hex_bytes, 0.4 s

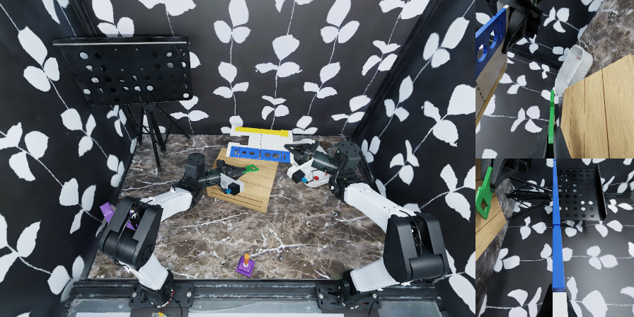R 177 577 517, -86 0 51, 1 -100 2, 4. L 22 669 483, 92 16 36, 2 90 -43, 3. Camera 871, 1 78 63, 100 -1 0

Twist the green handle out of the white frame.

82B84482582D6F87F2FFFA1791E8FA7B63A68DEFFF
